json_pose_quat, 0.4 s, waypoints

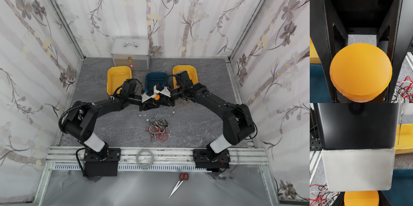R 255 -1 188, -2 85 -53, 100 1 -2, 40. L 254 8 148, 1 -92 -38, -100 -2 2, 40. Camera -193 6 963, 48 1 -88, 1 -100 0
{"right": {"position": [0.255, -0.001, 0.188], "rotation": [0.353, -0.619, -0.616, -0.336], "gripper": 0.040}, "left": {"position": [0.254, 0.008, 0.148], "rotation": [0.395, 0.596, -0.579, 0.391], "gripper": 0.040}}

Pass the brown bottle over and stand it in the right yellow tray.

{"right": {"position": [0.255, -0.002, 0.188], "gripper": 0.000}, "left": {"rotation": [0.395, 0.597, -0.579, 0.391], "gripper": 0.065}}
